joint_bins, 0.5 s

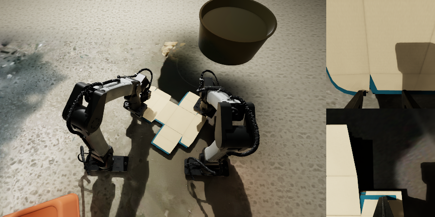R joints 3 88 47 -40 5 34, 272 -233 36, 16 -9 -98, -52 -85 0, 0. L joints -24 99 59 -51 0 7, 259 116 35, -1 1 -100, -52 -86 0, 51. Camera -166 -41 842, 50 2 -87, 4 -100 0

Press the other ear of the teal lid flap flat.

128 128 128 128 128 128 0 128 121 149 99 128 127 137
